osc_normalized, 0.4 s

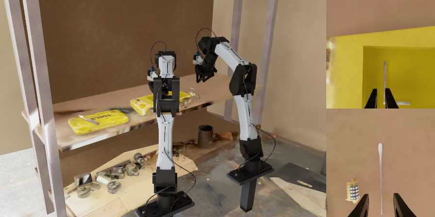R 433 -261 508, 49 -4 -87, -8 -100 0, 35. L 391 32 472, 48 2 -87, 1 -100 -1, 12. Camera -717 660 932, 80 -48 -37, -51 -86 0

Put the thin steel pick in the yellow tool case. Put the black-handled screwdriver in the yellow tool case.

[0.000, 0.000, 0.000, 0.000, 0.000, 0.000, 0.26, -0.036, 0.136, 0.183, -0.020, -0.031, 0.020, 0.54]
